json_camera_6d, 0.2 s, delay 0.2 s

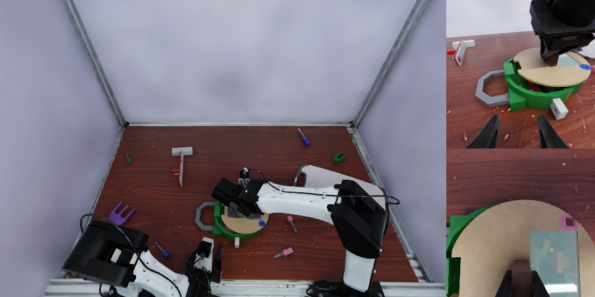R 70 203 855, 5 24 97, 100 2 -6, 16. L -33 305 773, 27 -55 79, 96 19 -19, 43. Camera 862, -2 -66 -75
{"right": {"position": [0.070, 0.203, 0.855], "rotation": [0.033, -0.970, 0.240, 0.998, 0.019, -0.061], "gripper": 0.016}, "left": {"position": [-0.033, 0.305, 0.773], "rotation": [0.046, -0.813, -0.581, 0.962, 0.193, -0.194], "gripper": 0.043}}

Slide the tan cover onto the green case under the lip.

{"right": {"position": [0.073, 0.204, 0.853], "rotation": [0.046, -0.980, 0.194, 0.998, 0.036, -0.056], "gripper": 0.000}, "left": {"position": [-0.033, 0.305, 0.773], "rotation": [0.045, -0.813, -0.581, 0.962, 0.192, -0.194], "gripper": 0.043}}
